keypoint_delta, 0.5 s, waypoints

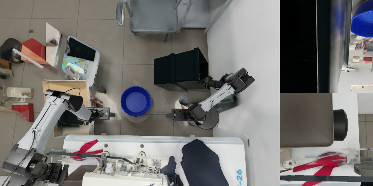R -360 672 -249, -3 88 -48, -100 -2 4, 92. L 493 1191 288, -68 67 30, -26 16 -95, 15. Camera 1705, 0 99 16, 100 0 0

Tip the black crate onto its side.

R500500500 L501526487500497501492505472
